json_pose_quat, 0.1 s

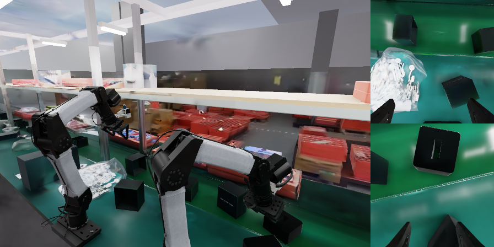R 301 -410 138, 44 -11 -89, -27 -96 -1, 60. L 272 281 314, 46 2 -89, 1 -100 -2, 95. Camera -316 -467 593, 83 51 -24, 53 -85 0
{"right": {"position": [0.301, -0.410, 0.138], "rotation": [0.027, 0.963, -0.133, 0.231], "gripper": 0.060}, "left": {"position": [0.272, 0.281, 0.314], "rotation": [0.009, -0.971, -0.004, -0.239], "gripper": 0.095}}

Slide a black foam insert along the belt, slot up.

{"right": {"position": [0.334, -0.436, 0.118], "rotation": [0.040, 0.954, -0.164, 0.247]}}
